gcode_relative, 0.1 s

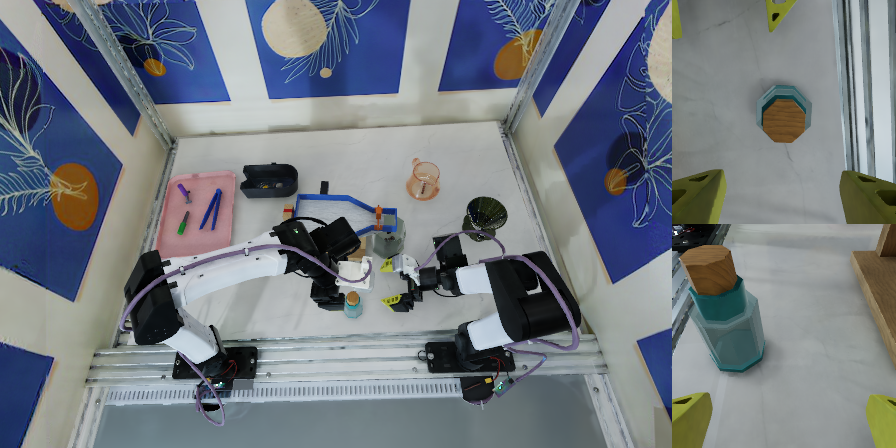R 172 -115 48, 3 93 -35, 100 -5 -4, 79. L 129 -8 133, -4 -31 -95, -99 11 0, 57. Camera -177 -33 935, 52 4 -86, -1 -100 -5

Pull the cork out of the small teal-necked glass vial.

T1 G91 G1 X-0.2 Y0.3 Z-0.1 A0.1 B0.1 C0.0 S79.6
T2 G91 G1 X0.0 Y0.0 Z0.0 A0.0 B0.0 C0.0 S57.9
